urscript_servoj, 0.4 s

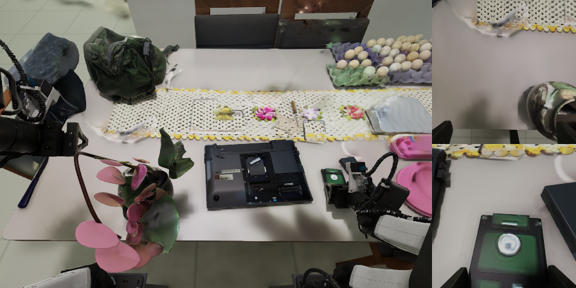R joints -30 83 17 22 -25 -21, 298 -401 28, 77 4 -63, 3 -100 -2, 73. L joints 13 76 99 -83 6 12, 277 353 319, 50 1 -87, -1 -100 -2, 94. Camera 3 3 719, 56 1 -83, 1 -100 -1
servoj([-0.5287, 1.4480, 0.2912, 0.3877, -0.4374, -0.3614]) # right
rq_move(56) # right
servoj([0.2185, 1.3313, 1.7234, -1.4493, 0.0979, 0.2017]) # left
rq_move(0) # left

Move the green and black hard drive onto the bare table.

servoj([-0.5374, 1.6377, 0.2253, 0.7376, -0.5273, -0.3730]) # right
rq_move(165) # right
